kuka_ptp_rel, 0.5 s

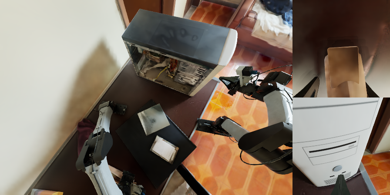R joints -27 66 40 -47 -72 -71, 246 -294 181, 51 81 -30, 84 -54 -1, 0. L joints -147 140 120 -76 14 -46, -399 139 17, -5 26 -96, -98 17 10, 62. Camera -79 -2 713, 27 16 -95, 20 -97 -11

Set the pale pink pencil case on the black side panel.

L: PTP_REL {A1 -0.04, A2 -0.10, A3 -0.24, A4 0.16, A5 -0.04, A6 0.06}
L: GRIP(40.0)
